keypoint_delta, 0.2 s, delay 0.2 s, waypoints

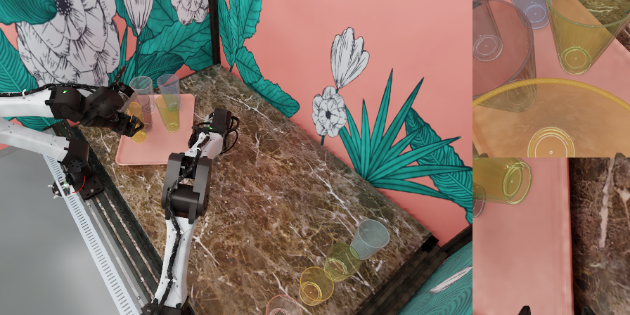R -150 821 723, -55 65 53, 76 65 1, 31. L -351 735 747, 37 70 61, 85 1 -53, 78. Camera 873, 0 78 63, 100 0 0

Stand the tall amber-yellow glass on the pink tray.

R500500500503503500496497500 L501506498485502506513501491
